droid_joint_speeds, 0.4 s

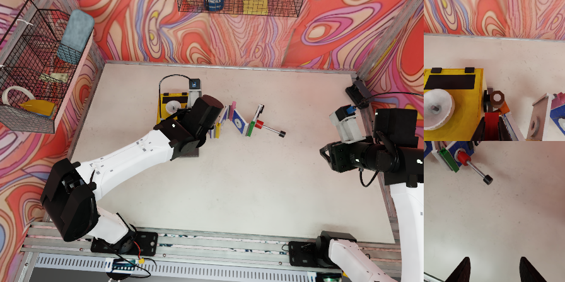R joints -2 58 71 -71 -15 -18, 233 -269 252, 52 23 -82, 36 -93 -3, 46. L joints -43 87 68 -21 -40 -29, 378 103 213, 86 8 -51, 9 -100 -1, 12. Camera -87 24 853, 48 3 -88, 6 -100 0

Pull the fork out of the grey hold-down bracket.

[0.02, -0.01, -0.01, 0.01, 0.01, 0.00, 0.49, 0.00, 0.00, 0.01, -0.01, -0.01, 0.01, 0.92]
